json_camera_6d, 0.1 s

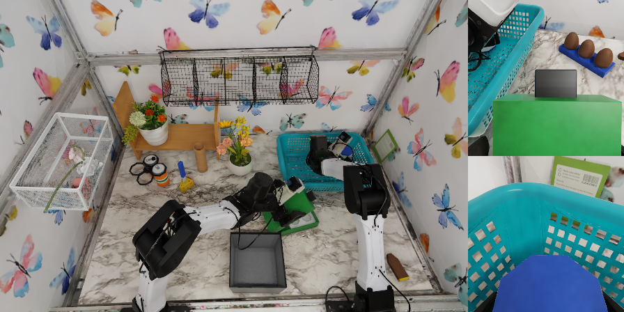R 454 -8 1083, 81 -16 56, 52 64 -57, 72. L 201 151 851, 89 7 45, 26 73 -63, 91. Camera 886, -1 -65 -76
{"right": {"position": [0.454, -0.008, 1.083], "rotation": [0.265, -0.751, -0.604, 0.516, 0.640, -0.569], "gripper": 0.072}, "left": {"position": [0.201, 0.151, 0.851], "rotation": [0.376, -0.675, -0.634, 0.265, 0.734, -0.625], "gripper": 0.091}}

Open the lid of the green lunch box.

{"right": {"position": [0.454, -0.008, 1.083], "rotation": [0.265, -0.753, -0.603, 0.517, 0.638, -0.571], "gripper": 0.072}, "left": {"position": [0.212, 0.157, 0.855], "rotation": [0.564, -0.644, -0.517, 0.261, 0.733, -0.628], "gripper": 0.091}}
